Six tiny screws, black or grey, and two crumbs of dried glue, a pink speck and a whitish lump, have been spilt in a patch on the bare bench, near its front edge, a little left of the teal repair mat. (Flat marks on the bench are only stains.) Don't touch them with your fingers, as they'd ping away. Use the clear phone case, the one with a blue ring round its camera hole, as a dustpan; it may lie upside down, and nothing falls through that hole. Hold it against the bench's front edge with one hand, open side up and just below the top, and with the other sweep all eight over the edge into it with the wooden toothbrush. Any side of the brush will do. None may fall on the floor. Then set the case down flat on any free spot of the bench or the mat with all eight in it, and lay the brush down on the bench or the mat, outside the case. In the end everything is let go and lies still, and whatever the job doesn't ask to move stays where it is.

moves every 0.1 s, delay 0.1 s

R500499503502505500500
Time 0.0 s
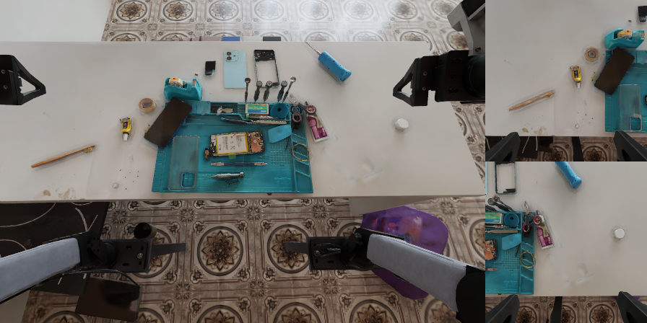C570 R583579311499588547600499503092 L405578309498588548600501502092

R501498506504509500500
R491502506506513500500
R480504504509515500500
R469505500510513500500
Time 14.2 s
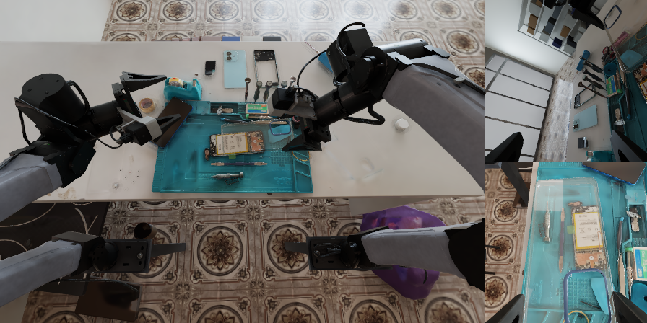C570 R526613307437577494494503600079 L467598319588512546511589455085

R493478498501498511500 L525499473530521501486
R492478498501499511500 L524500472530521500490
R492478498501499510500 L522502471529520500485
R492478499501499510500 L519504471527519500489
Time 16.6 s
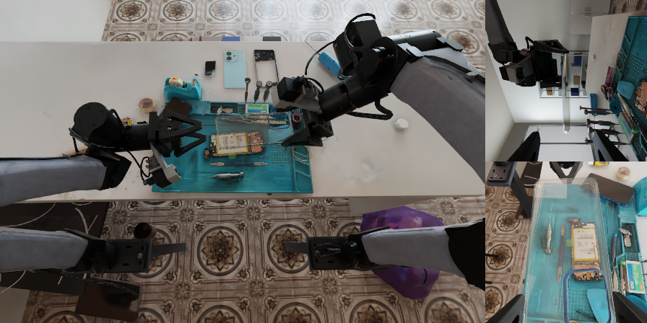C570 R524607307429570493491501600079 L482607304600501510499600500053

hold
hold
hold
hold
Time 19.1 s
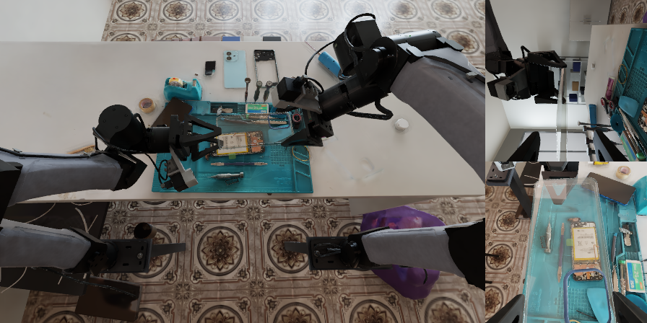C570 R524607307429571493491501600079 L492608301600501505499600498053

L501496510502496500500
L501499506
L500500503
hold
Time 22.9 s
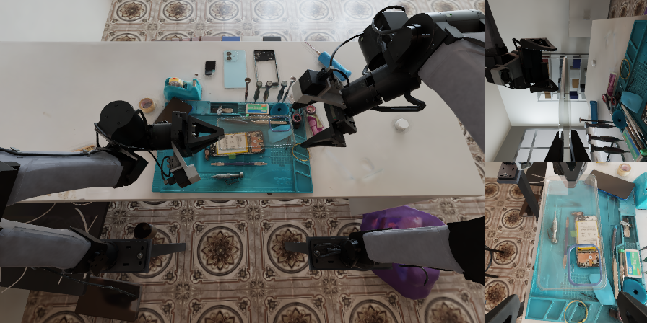C570 R532601306430571492491503600091 L493608304600502507499600499008

R510490506500501499490 L499500502478499498493
R507495501499501497490 L499500501456499496493
R504496494498499495483 L500500501436499494493
R503494491499499493489 L500500500426499494493
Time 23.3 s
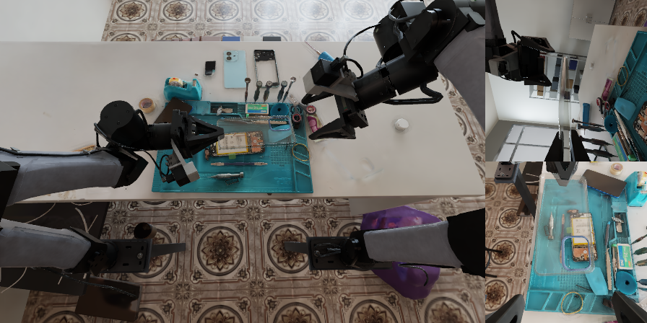C570 R536598308431572494493502600080 L493607304600501508500597478008

R502491488500499493483 L500501500421500493493
R500489487501500492489 L500501500419500493493
R499486484502499492483 L500501500417500493493
R499484483502500492489 L500502501416500494493
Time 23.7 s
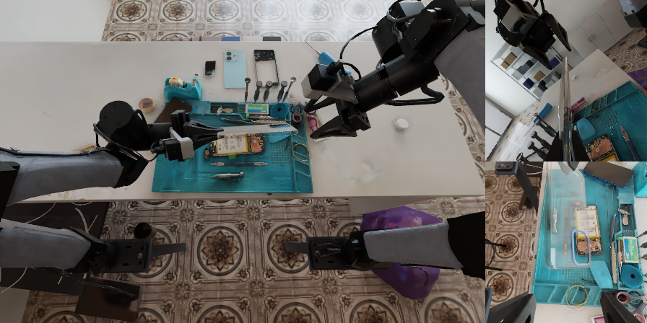C570 R537599305436576492493504600059 L493607303600501508506559419008

R498484486502501492483 L500503501416500494493
R497485489502503493489 L500503501416500494493
R489485494504503495491 L500503501416500493493
R483485497506504497500 L500503501416500494493
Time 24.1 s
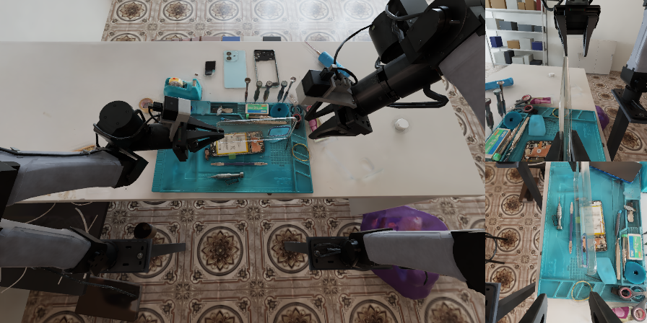C570 R536597302441580493493504600039 L493607303600500507507485401008

R485487501506503499500 L500503501438500495493
R484490505507503500500 L500503501445500496493
R485493507506502500500 L500503501451500496493
R483495506506501501500 L500503501453500497493
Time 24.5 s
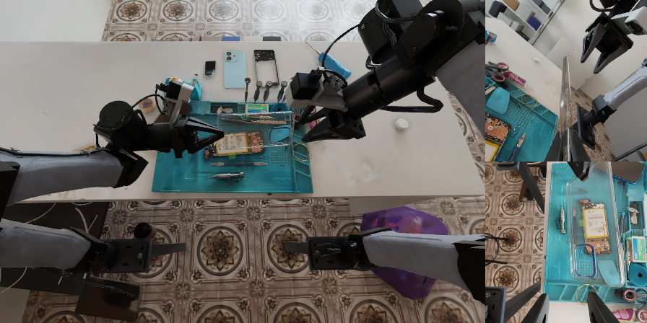C570 R532595299443582493495505600037 L493606303600500508505429429008

R485495505506500501500 L500504501460500497493
R488496504506500501500 L500504501464500498493
R490497502505499501500 L500504501465500498493
R491498500505498501500 L500504501465500498493
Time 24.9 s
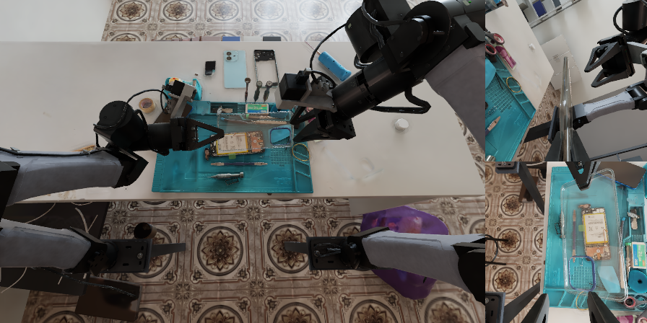C570 R528596299443582493494504600037 L493606304600500508503408461008

R491497499505497501500 L500504501465500498493
R491497498505497501500 L500504500466500498493
R493496500505498501500 L500504500475500499493
R495496501505499501500 L500504501484500499493
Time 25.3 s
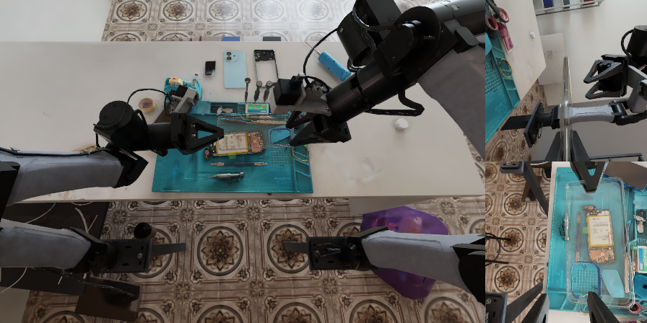C570 R526596297444582491492506600037 L493606304600500508501401488008

R496496503505499501500 L500504500491500500493
R497496503505499501500 L500504500495500500493
R497495503505499501500 L500504500497500500493
R497495504505499501500 L500504500
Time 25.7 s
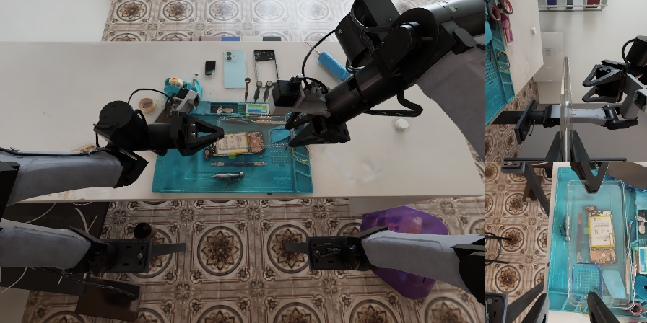C570 R526596297444582490491506599037 L493606304600500508500400500008

R497496503505499501500 L500504500
R498496503504500501500 L500504500
R499498502 L500504500
L500504500
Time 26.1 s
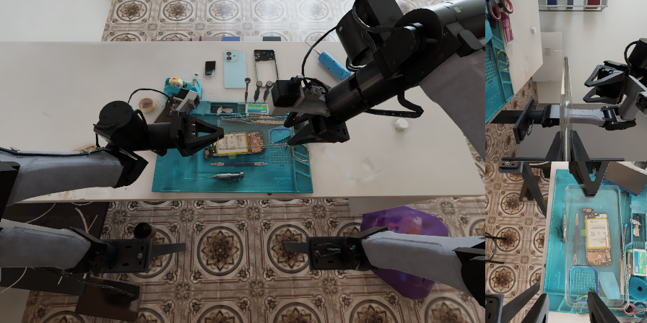C570 R525595297443582493491502600037 L493606304600500508500400501008

L500504500
L500504500
L500503500
L500503500
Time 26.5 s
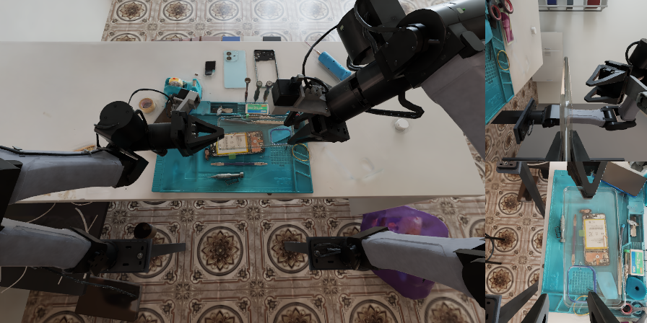C570 R525595298443582494491501600037 L493606304600500508500400501008

L500502500
hold
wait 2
R498501506502501500500
R496503512504503501500
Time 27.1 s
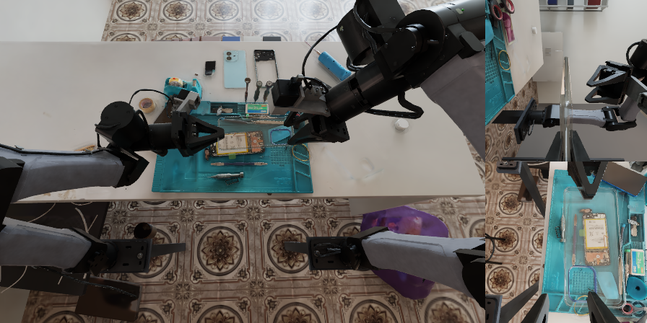C570 R525595298443582494491501600037 L493607304600500508500400501008

R496511508504503501495
R497517503503502501495
R499513500503501501500
R499509501503500501500
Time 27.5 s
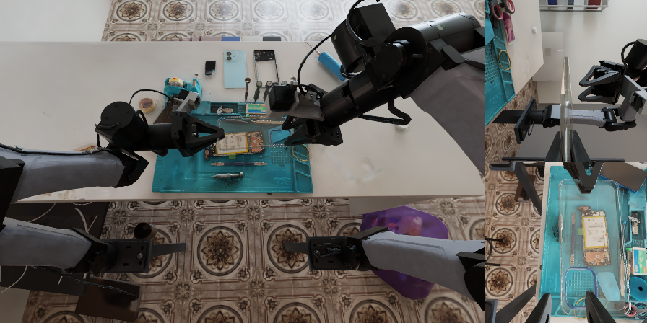C570 R525600298443582496493501600033 L493607304600500508500400501008

R499507501
R500508500501500501500
R500506500
R500504501
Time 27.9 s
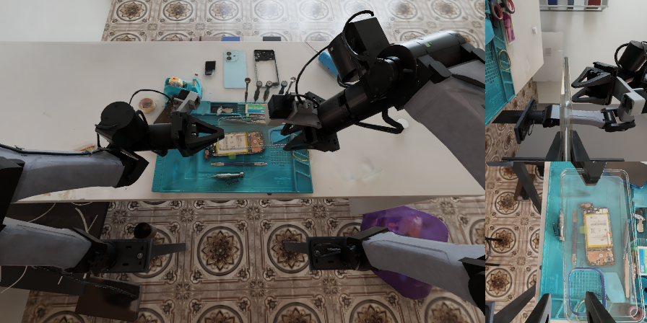C570 R525604297443582496493500600033 L493607304600500508500400501008

R500504501
R500504500501500501500
R500504499500500500500
R501504499
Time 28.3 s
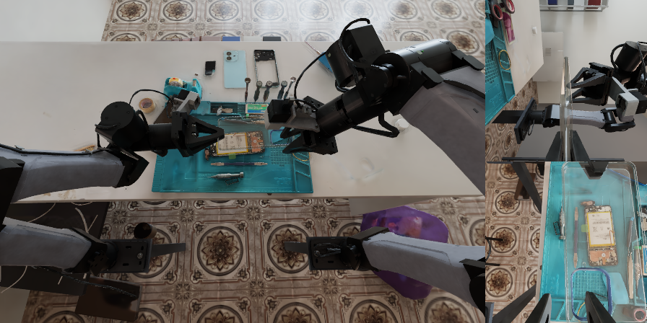C570 R525606297443582495493501600033 L493607304600500508500400501008

R500502499
hold
hold
hold
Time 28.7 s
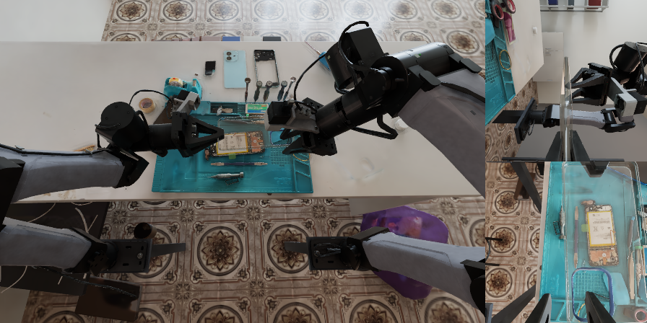C570 R525607297443582495493501600033 L493607304600500508500400502008

hold
R500500499499500500468
R500500499499500500468
R501500499499500500487
hold
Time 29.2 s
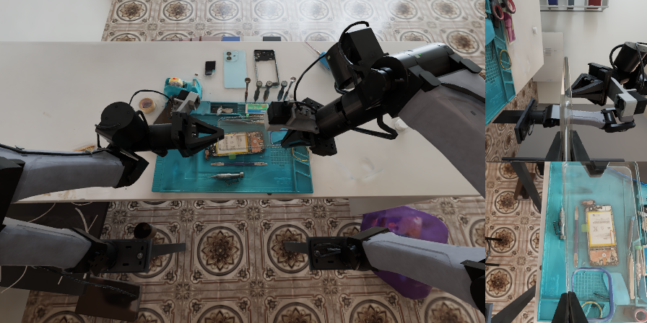C570 R525607297443582496493501600002 L493607304600500508500400502008

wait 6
L500499500500500500539
L500499500500500500539
L500499500500500500527
hold
